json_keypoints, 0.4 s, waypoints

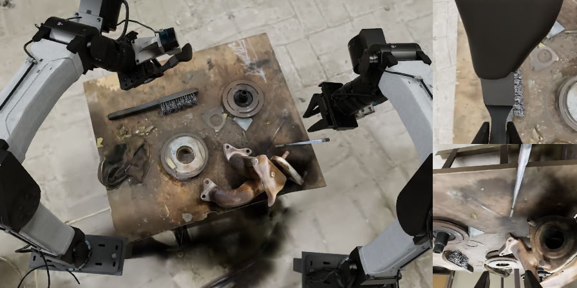R 321 -196 121, -13 45 -89, -96 -28 0, 32. L 395 154 173, 26 -50 -83, -94 -32 -11, 17. Camera 30 5 844, 29 1 -96, 7 -100 1
{"right": {"points": [336.8, -249.2, 227.1, 346.0, -188.4, 120.9, 296.1, -203.0, 120.9]}, "left": {"points": [363.5, 213.5, 272.2, 377.5, 148.0, 170.9, 412.4, 159.9, 174.8]}}

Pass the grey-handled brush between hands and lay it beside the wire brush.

{"right": {"points": [322.1, -263.2, 175.1, 343.2, -240.9, 56.2, 292.0, -251.3, 56.6]}, "left": {"points": [408.5, 215.0, 197.2, 395.7, 219.8, 77.5, 414.1, 227.6, 77.5]}}
